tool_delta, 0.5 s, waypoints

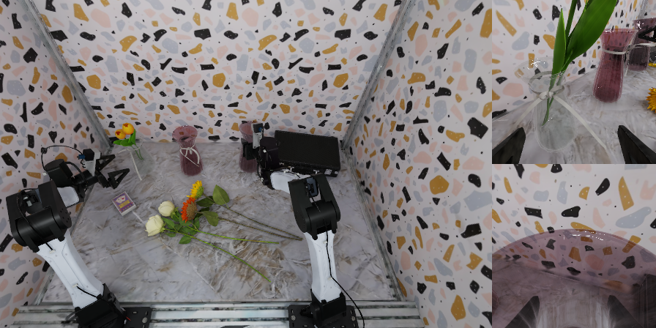R 33 708 738, -34 16 93, 94 3 34, 67. L -474 746 627, 67 9 74, 74 0 -67, 97. Camera 888, 1 76 65, 100 -2 0

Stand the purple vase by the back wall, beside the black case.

R491502507499509496459 L500500500500500500501
